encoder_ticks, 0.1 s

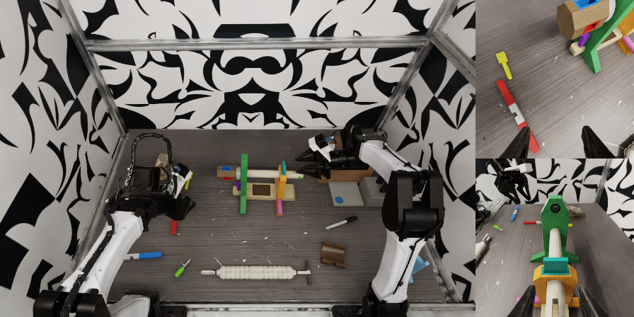R joints 0 117 91 -52 -74 -77, 410 -137 191, 4 96 -28, 100 -4 1, 42. L joints -3 67 47 -33 20 20, 298 223 155, 52 -39 -76, -52 -85 8, 52. Camera -126 59 882, 63 0 -78, 0 -100 0
2053,3378,3087,1457,1209,1170,42,2011,2806,2588,1673,2276,2270,52

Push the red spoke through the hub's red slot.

2053,3378,3087,1457,1209,1170,42,1997,2762,2497,1784,2164,2167,47
